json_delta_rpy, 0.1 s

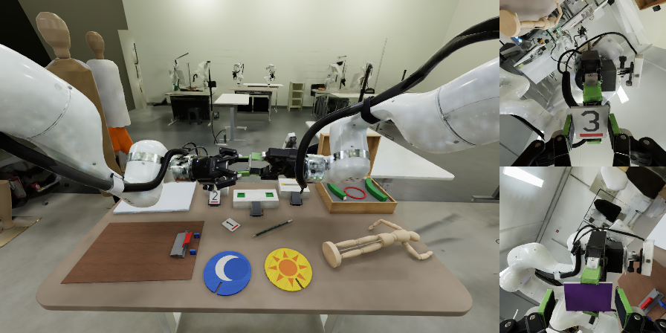R 461 5 275, -7 99 9, 50 12 -86, 76. L 461 15 268, -5 -99 9, 86 0 51, 43. Camera -87 5 555, 89 0 -46, 1 -100 1

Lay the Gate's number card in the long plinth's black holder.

{"right": {"position": {"x": 1.3, "y": -16.1, "z": -0.8}}, "left": {"position": {"x": -0.5, "y": -0.2, "z": -0.1}, "grip": 0.04}}
